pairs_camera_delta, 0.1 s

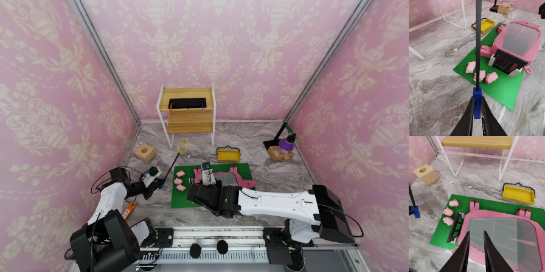R 6 204 650, -21 -16 97, 97 -17 18, 25. L -218 231 705, 65 1 76, 59 61 -53, 13. Camera 797, 0 -63 -77

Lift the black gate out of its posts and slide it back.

R: position x=+22 y=-40 z=-15 rotation rx=+9.2 ry=-8.7 rz=-0.2 grip=+1 | L: position x=+12 y=-10 z=+4 rotation rx=+1.0 ry=-0.8 rz=-1.8 grip=-13
